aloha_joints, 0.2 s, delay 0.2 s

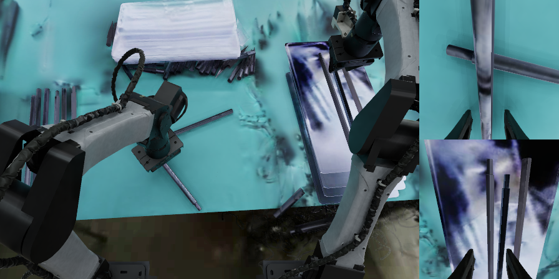R joints -11 131 131 -82 0 -17, 464 -322 144, 14 -3 -99, 10 -99 5, 37. L joints -25 102 59 -46 -3 -64, 275 111 18, 4 3 -100, 63 -78 0, 39. Camera 3 -1 709, 43 -1 -90, 0 -100 1
[-0.435, 1.773, 1.031, -0.807, -0.048, -1.117, 0.42, -0.197, 2.287, 2.287, -1.424, 0.000, -0.300, 0.40]

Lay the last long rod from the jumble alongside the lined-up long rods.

[-0.435, 1.770, 1.033, -0.812, -0.048, -1.109, 0.00, -0.075, 2.191, 2.110, -1.373, 0.028, -0.054, 0.41]
